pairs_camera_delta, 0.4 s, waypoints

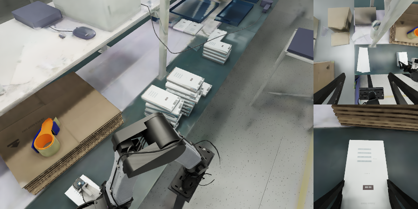R -229 344 725, -56 21 80, 56 -62 55, 84. L -472 347 242, -41 32 86, 58 -63 51, 95. Camera 834, 1 -63 -77

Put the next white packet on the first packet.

R: position x=+0 y=-2 z=+8 rotation rx=+3.4 ry=-0.5 rz=+1.0 grip=-7 | L: position x=+0 y=+0 z=+0 grip=+1
